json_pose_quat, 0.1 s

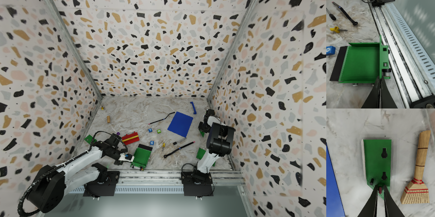R 341 -418 29, 20 -10 -97, -44 -90 1, 13. L 85 135 53, -18 -69 -70, -96 27 -3, 4. Camera -133 -52 872, 64 -3 -76, 0 -100 4
{"right": {"position": [0.341, -0.418, 0.029], "rotation": [0.028, 0.968, -0.226, 0.109], "gripper": 0.013}, "left": {"position": [0.085, 0.135, 0.053], "rotation": [0.302, 0.552, -0.738, 0.243], "gripper": 0.004}}

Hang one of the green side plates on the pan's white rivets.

{"right": {"position": [0.346, -0.419, 0.047], "rotation": [0.030, 0.966, -0.226, 0.122], "gripper": 0.000}, "left": {"gripper": 0.000}}
